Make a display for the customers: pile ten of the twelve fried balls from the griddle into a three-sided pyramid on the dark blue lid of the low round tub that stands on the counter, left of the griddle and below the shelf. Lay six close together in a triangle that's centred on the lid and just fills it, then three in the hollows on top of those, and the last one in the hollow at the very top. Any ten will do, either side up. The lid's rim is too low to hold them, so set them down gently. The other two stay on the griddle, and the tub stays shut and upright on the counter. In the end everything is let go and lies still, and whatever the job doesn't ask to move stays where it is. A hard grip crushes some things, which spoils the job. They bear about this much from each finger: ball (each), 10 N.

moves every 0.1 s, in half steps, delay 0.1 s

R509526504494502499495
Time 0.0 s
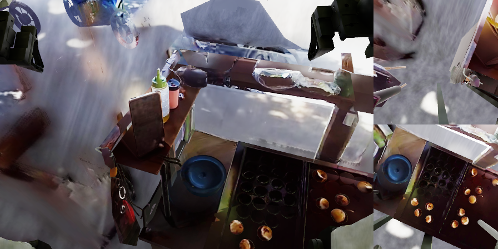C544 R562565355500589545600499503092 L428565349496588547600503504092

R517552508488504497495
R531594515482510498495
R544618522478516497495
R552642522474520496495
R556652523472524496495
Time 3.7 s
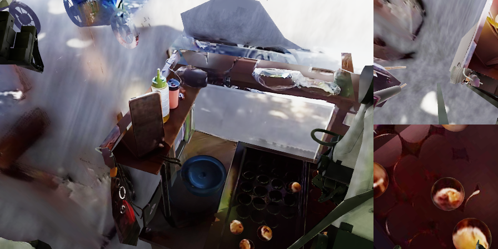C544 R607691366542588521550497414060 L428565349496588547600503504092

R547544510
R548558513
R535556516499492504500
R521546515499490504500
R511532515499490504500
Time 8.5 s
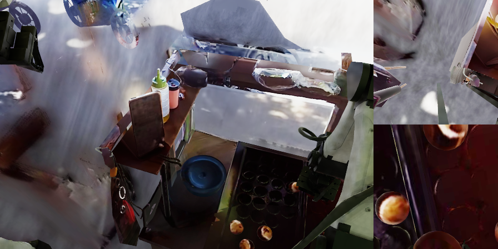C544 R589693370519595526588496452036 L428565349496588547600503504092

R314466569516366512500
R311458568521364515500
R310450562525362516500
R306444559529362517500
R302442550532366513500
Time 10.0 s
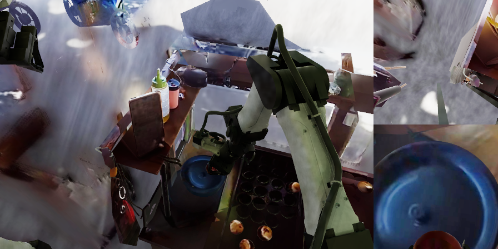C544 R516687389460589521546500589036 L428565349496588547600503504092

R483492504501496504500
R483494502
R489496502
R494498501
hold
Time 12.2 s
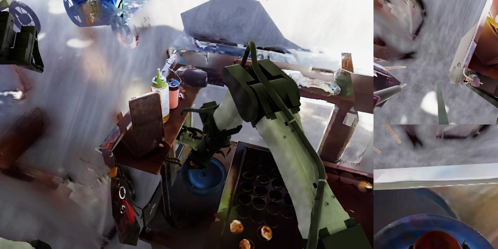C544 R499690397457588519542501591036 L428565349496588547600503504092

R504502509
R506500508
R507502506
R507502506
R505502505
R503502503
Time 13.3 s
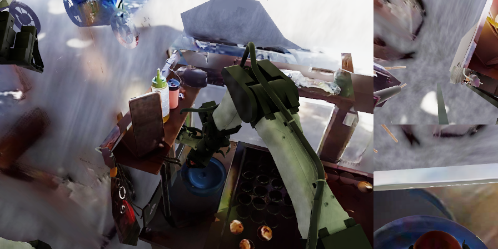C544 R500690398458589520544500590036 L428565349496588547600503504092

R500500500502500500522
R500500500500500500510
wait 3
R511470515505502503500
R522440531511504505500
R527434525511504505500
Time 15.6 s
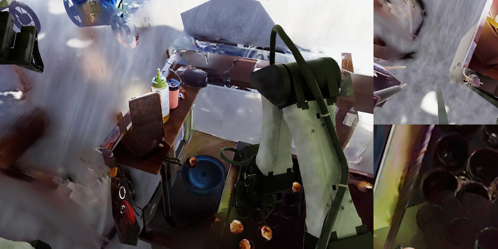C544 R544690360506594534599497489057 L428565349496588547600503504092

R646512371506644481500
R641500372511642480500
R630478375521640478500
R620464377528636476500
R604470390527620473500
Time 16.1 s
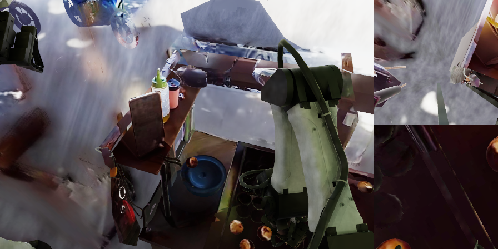C544 R567692336540591515555489417057 L428565349496588547600503504092

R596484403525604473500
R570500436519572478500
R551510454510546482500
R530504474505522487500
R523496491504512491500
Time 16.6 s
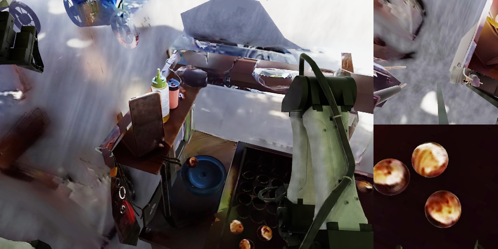C544 R580694322552585499505496400057 L428565349496588547600503504092

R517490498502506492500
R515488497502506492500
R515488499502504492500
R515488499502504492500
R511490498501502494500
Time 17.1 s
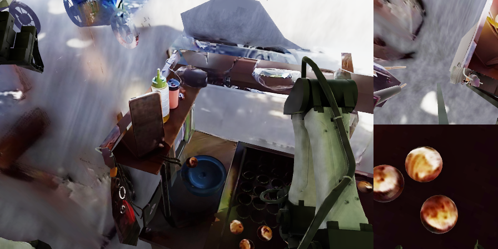C544 R581694321554584498502497400057 L428565349496588547600503504092

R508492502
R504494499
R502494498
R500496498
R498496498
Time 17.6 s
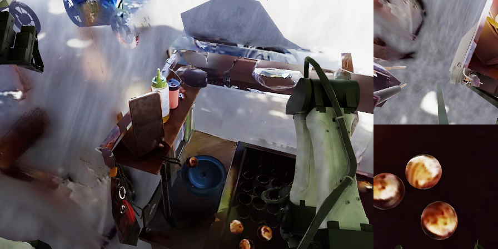C544 R582693321556583498500498400057 L428565349496588547600503504092

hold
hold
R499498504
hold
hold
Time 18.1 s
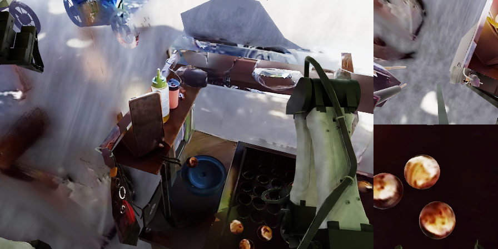C544 R582693321556583498500497400057 L428565349496588547600503504092

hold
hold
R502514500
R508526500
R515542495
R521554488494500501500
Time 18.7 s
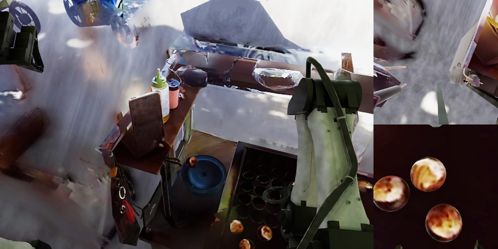C544 R583693323556583500501500400057 L428565349496588547600503504092

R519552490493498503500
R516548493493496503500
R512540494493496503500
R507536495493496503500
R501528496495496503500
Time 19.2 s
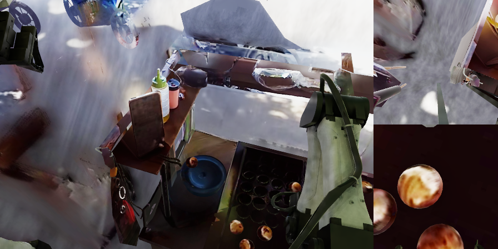C544 R588700322557582499499499400057 L428565349496588547600503504092

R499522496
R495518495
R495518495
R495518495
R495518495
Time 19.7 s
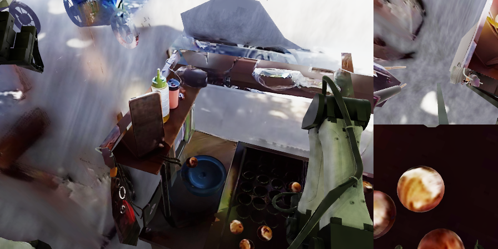C544 R588702322557582499501498400057 L428565349496588547600503504092

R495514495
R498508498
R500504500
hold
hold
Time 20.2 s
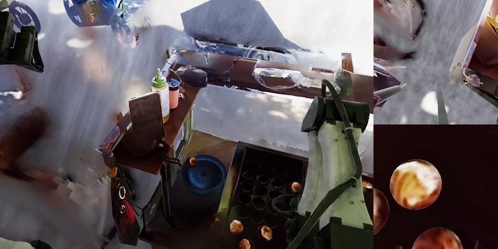C544 R588703321556583498501497400057 L428565349496588547600503504092

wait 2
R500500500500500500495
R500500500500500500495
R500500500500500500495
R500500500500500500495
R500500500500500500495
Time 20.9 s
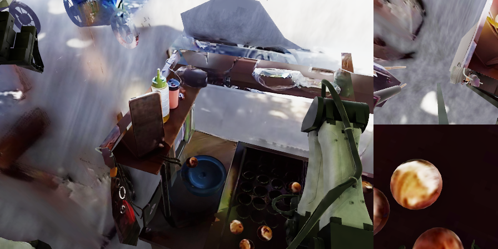C544 R588704321556583498501497400051 L428565349496588547600503504092

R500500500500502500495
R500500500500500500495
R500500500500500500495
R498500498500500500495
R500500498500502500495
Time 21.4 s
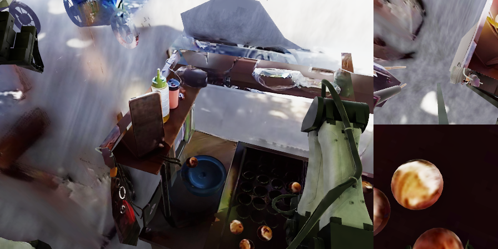C544 R588704321556583498501497400041 L428565349496588547600503504092

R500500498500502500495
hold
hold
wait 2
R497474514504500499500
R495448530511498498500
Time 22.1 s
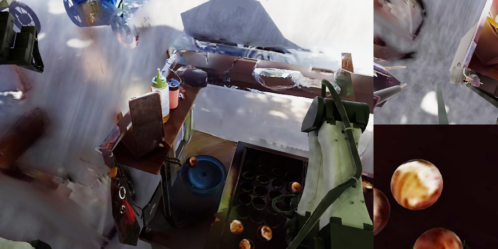C544 R588704321556583498501497400036 L428565349496588547600503504092

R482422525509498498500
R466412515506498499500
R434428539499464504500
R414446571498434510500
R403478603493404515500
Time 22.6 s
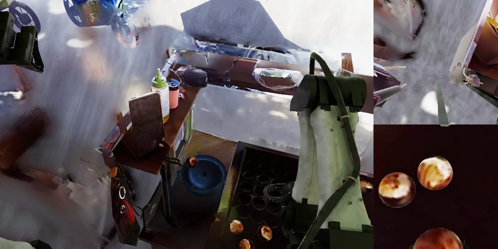C544 R581691326554584504511497401036 L428565349496588547600503504092

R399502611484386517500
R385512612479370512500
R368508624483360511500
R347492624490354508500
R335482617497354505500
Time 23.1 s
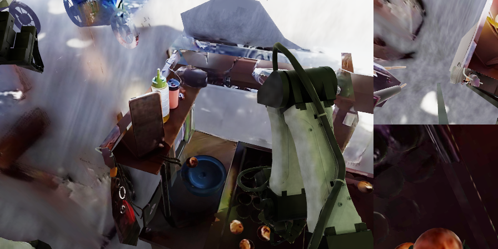C544 R561693345534590528574493433036 L428565349496588547600503504092

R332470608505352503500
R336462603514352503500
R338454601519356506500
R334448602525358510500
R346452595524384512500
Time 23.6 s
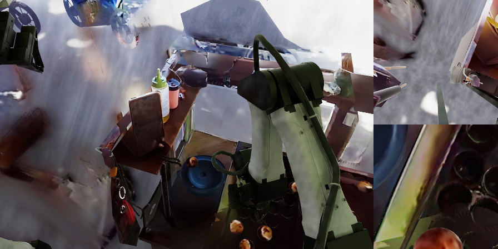C544 R535690365498590544599497513036 L428565349496588547600503504092

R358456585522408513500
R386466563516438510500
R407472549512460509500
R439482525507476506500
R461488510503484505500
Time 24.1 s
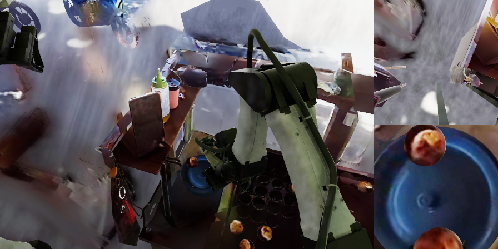C544 R516686380474585545585498553036 L428565349496588547600503504092

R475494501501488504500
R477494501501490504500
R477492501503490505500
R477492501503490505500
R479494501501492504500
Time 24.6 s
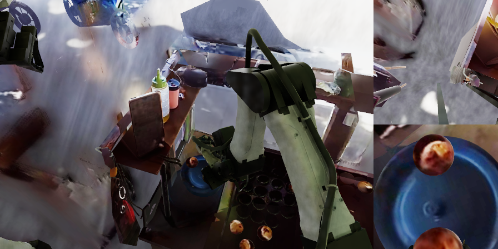C544 R514686381472585544583498556036 L428565349496588547600503504092

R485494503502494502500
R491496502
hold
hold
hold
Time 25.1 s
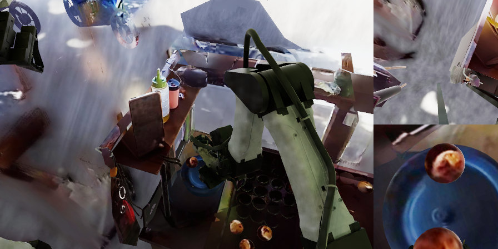C544 R511686381469584544581499558036 L428565349496588547600503504092

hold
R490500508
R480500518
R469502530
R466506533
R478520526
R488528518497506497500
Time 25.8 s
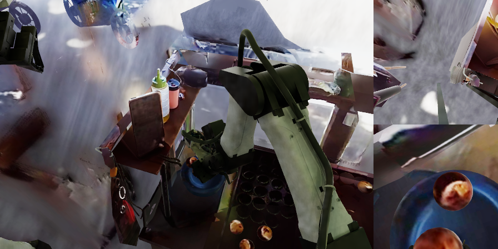C544 R505684386467583544579499561036 L428565349496588547600503504092

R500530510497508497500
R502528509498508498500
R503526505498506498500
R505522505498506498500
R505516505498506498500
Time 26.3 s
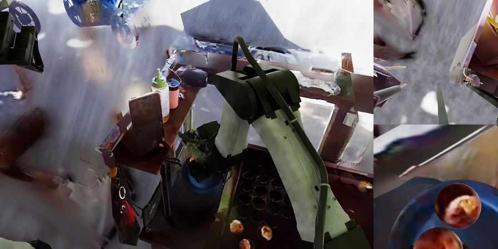C544 R503688388468584544580499561036 L428565349496588547600503504092

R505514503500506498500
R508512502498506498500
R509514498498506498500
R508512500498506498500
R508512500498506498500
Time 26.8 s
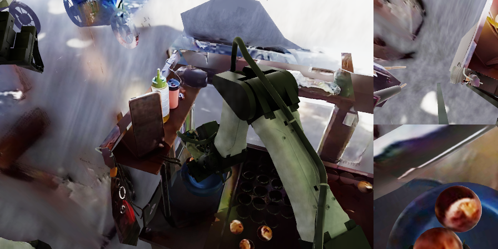C544 R503688389468584544580499560036 L428565349496588547600503504092

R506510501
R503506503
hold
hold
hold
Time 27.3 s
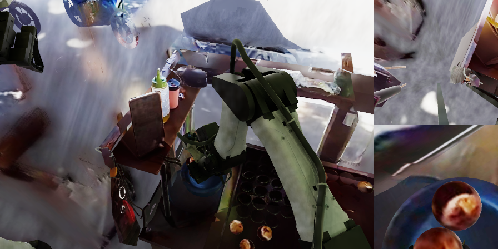C544 R503690388469585544581499559036 L428565349496588547600503504092

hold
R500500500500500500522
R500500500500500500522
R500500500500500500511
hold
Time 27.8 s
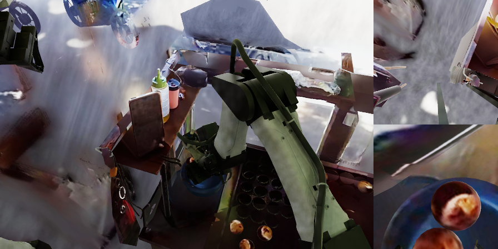C544 R503690388469585544581499558058 L428565349496588547600503504092

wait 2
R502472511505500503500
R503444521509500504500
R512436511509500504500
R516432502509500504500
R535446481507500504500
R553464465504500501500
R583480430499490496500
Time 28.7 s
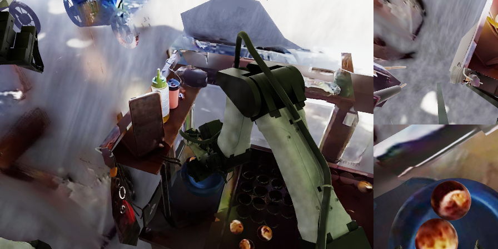C544 R506685386469583546582498558058 L428565349496588547600503504092

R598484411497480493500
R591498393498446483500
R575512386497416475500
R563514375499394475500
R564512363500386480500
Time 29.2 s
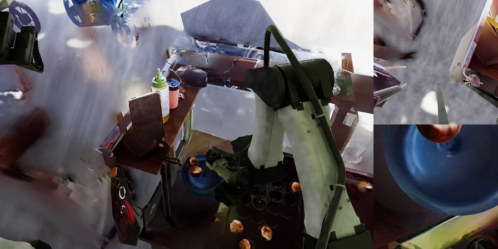C544 R526689365470590532567496574058 L428565349496588547600503504092

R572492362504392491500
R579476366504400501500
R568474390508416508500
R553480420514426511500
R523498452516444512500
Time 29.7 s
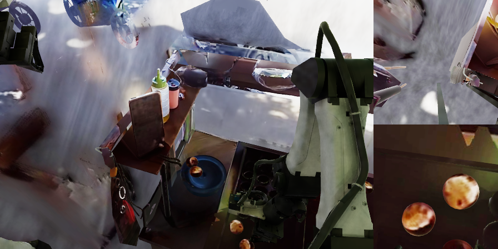C544 R543690339465594506520502598058 L428565349496588547600503504092

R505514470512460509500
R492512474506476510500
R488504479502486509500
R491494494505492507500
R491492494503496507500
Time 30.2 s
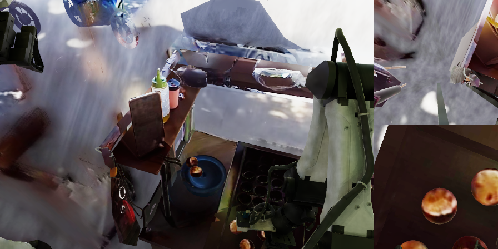C544 R546693334462593502501498600058 L428565349496588547600503504092

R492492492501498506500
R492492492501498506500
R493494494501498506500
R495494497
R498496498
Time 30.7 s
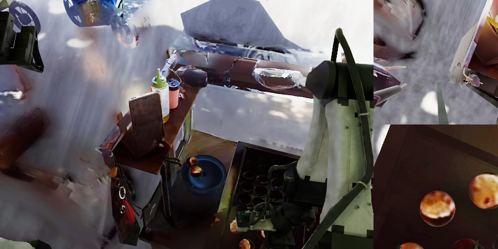C544 R545692334460592503499497600058 L428565349496588547600503504092

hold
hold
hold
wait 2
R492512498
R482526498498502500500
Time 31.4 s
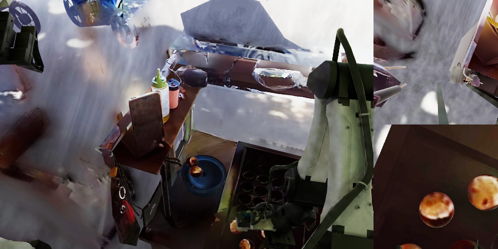C544 R545692334459591503499496600058 L428565349496588547600503504092

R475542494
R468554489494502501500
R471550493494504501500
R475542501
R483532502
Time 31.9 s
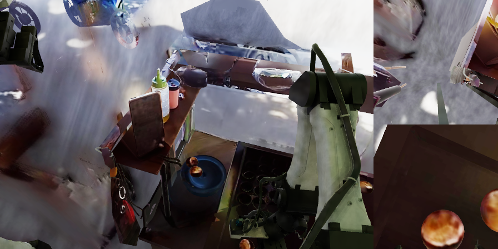C544 R541700333460591503498496600058 L428565349496588547600503504092

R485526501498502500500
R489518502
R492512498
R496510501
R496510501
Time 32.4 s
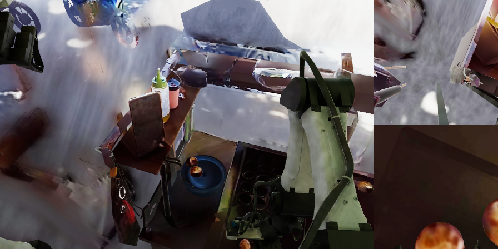C544 R539703334460591503499496600058 L428565349496588547600503504092

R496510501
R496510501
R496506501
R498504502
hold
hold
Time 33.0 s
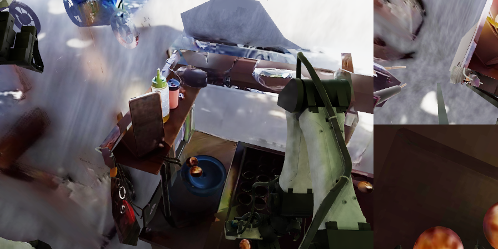C544 R538704334460591503499496600058 L428565349496588547600503504092

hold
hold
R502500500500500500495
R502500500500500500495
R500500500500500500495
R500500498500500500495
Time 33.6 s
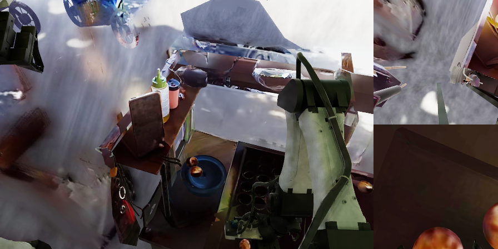C544 R538704334460591503500496600053 L428565349496588547600503504092

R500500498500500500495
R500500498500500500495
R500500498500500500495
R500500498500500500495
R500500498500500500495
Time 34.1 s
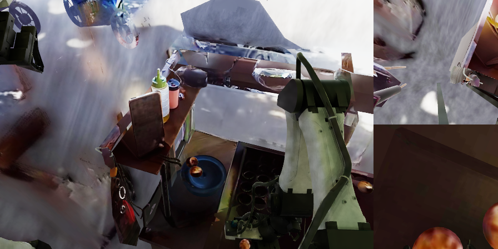C544 R538704334460591503500496600044 L428565349496588547600503504092

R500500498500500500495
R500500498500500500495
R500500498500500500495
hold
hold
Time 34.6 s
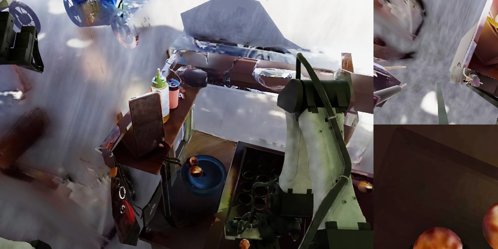C544 R538704334460591504500496600035 L428565349496588547600503504092

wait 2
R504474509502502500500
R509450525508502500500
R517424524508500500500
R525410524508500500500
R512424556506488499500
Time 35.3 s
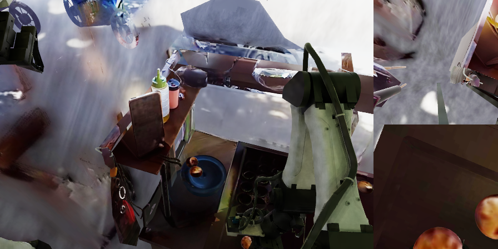C544 R540697334460591503501496600035 L428565349496588547600503504092

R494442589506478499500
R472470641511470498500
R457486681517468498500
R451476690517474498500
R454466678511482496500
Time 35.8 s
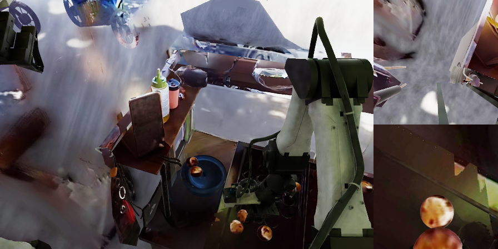C544 R536689354459591496487499599035 L428565349496588547600503504092

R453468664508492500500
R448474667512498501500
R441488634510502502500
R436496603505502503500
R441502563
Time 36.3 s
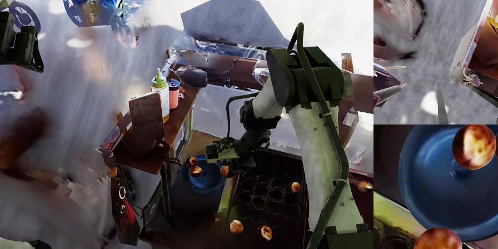C544 R526685387459591501481491598035 L428565349496588547600503504092

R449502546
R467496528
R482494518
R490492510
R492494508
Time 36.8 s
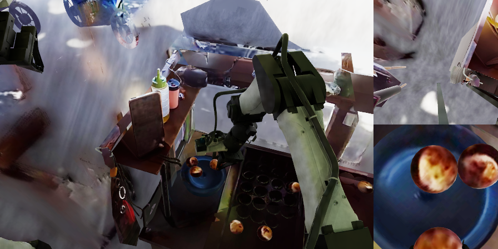C544 R520686393459591501482491598035 L428565349496588547600503504092

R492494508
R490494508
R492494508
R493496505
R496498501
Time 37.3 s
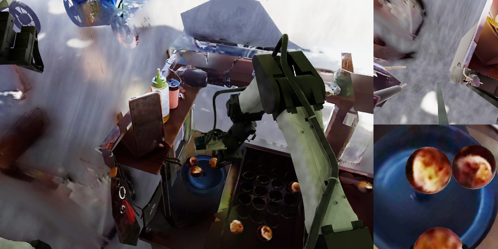C544 R519685394459591501482491598035 L428565349496588547600503504092

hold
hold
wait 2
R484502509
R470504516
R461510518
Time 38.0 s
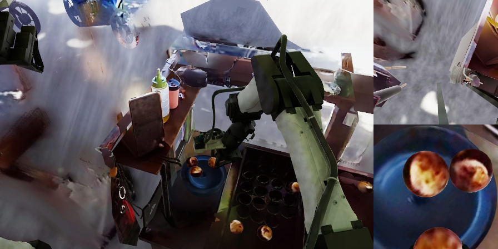C544 R518685395459591500482491598035 L428565349496588547600503504092

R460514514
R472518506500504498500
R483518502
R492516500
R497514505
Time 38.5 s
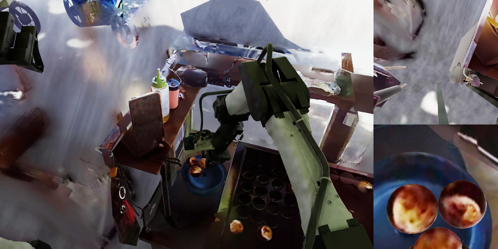C544 R511688396458591499482493598035 L428565349496588547600503504092

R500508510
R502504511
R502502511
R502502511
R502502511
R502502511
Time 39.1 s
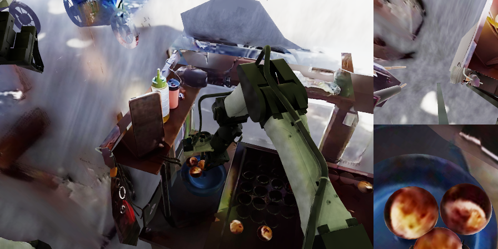C544 R510690395458591499483493598035 L428565349496588547600503504092

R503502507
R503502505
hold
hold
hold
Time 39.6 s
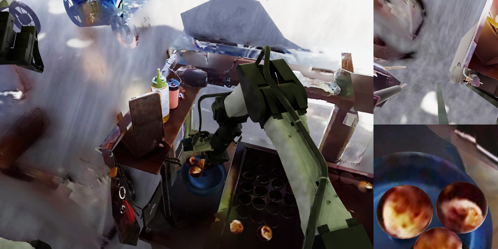C544 R510690396459591500483492598035 L428565349496588547600503504092

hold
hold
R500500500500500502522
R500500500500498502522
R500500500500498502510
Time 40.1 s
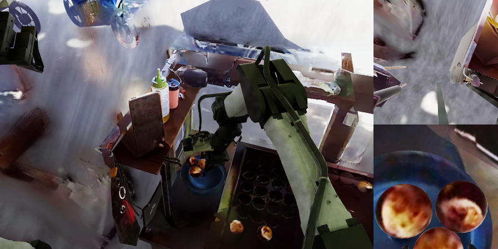C544 R510690397459591501483492598051 L428565349496588547600503504092

hold
hold
hold
R513470515505502503500
R526440532512504503500
R530434529512502503500
